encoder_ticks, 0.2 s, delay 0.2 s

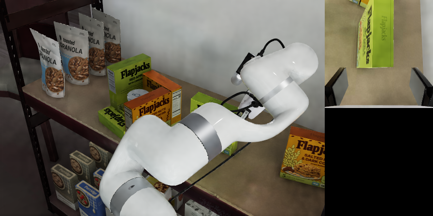R joints -15 15 -119 36 91 -108, 579 2 181, 33 51 -80, 92 2 39, 87. Camera -213 -326 744, 66 50 -56, 60 -80 0
1872,2214,697,2454,3087,819,87

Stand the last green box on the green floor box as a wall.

1896,2198,760,2449,3036,809,88
